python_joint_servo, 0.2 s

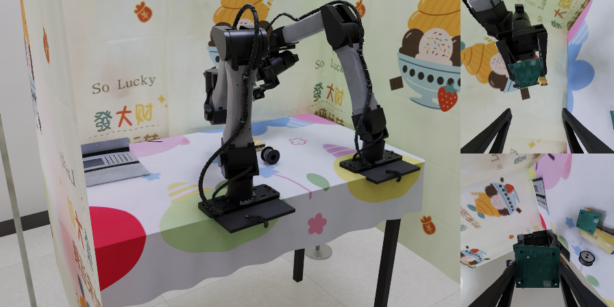R joints 6 116 94 -78 -73 8, 344 -31 193, -16 95 -29, -27 -32 -91, 59. L joints -17 83 19 61 31 77, 325 42 170, 67 -74 -4, -22 -14 -97, 75. Camera -823 785 523, 78 -50 -37, -54 -84 0
right.servo_j([0.113, 2.028, 1.637, -1.355, -1.273, 0.146])
right.gripper.move(0.059)
left.servo_j([-0.293, 1.451, 0.326, 1.072, 0.539, 1.342])
left.gripper.move(0.075)

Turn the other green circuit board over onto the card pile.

right.servo_j([0.126, 2.109, 1.713, -1.487, -1.153, -0.191])
right.gripper.move(0.048)
left.servo_j([-0.236, 1.381, 0.337, 0.883, 0.515, 1.295])
left.gripper.move(0.076)
